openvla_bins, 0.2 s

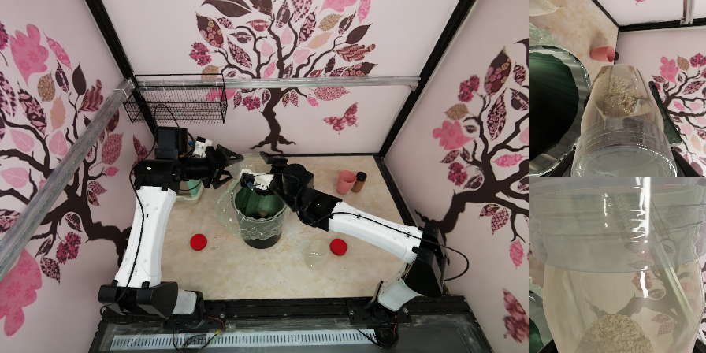R -17 -35 709, -57 -55 61, 33 -83 -44, 74. L -86 -29 653, 78 -7 63, 42 -68 -59, 66. Camera 881, 0 -65 -76

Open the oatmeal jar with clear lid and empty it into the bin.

128 128 128 128 128 128 94 128 128 128 68 132 80 70
